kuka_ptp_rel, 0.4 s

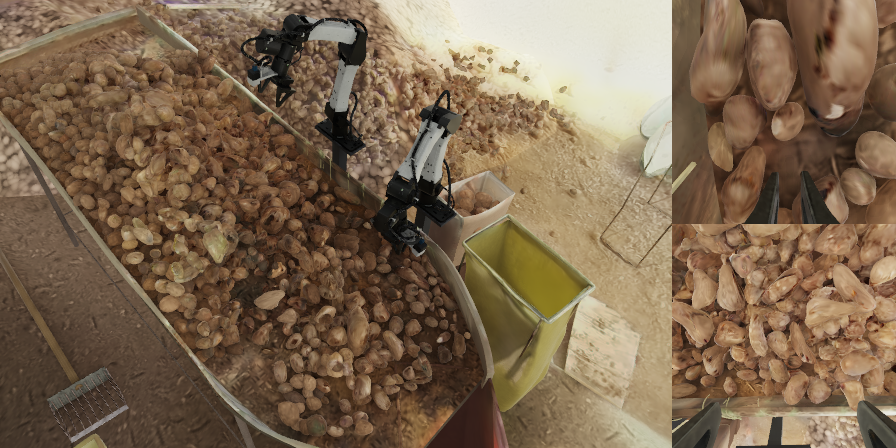R joints -13 76 98 -83 -6 -10, 275 -276 312, 48 -1 -87, -2 -100 0, 94. L joints 13 85 45 -42 -14 -72, 238 328 38, 7 26 -96, 100 -7 6, 16. Camera 1114 997 1516, -42 -47 -78, -75 66 0

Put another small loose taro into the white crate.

L: PTP_REL {A1 0.40, A2 1.13, A3 -0.71, A4 1.93, A5 0.05, A6 0.41}
L: GRIP(15.6)
